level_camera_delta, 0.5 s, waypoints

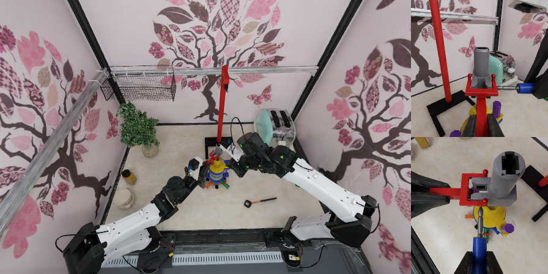R 98 607 365, -48 78 40, 64 0 77, 13. L 2 622 372, 64 -3 77, 77 0 -64, 10. Camera 894, -1 76 65, 100 1 0

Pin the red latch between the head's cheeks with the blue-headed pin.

R500500500500500500487 L503492504501500499490
